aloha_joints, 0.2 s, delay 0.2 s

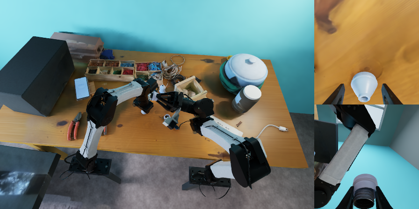R joints 29 79 39 65 -54 -80, 239 -18 351, 6 97 25, -20 -23 95, 32. L joints -34 128 98 -60 0 0, 352 70 25, 0 0 -100, -56 -83 0, 55. Camera -133 -33 935, 50 3 -86, 8 -100 2
[-0.598, 2.235, 1.714, -1.048, 0.006, -0.005, 0.58, 0.515, 1.379, 0.679, 1.134, -0.947, -1.397, 0.34]

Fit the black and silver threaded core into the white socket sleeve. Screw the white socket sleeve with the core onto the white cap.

[-0.600, 2.236, 1.694, -1.025, 0.008, -0.005, 0.59, 0.522, 1.379, 0.678, 1.134, -0.948, -1.397, 0.29]
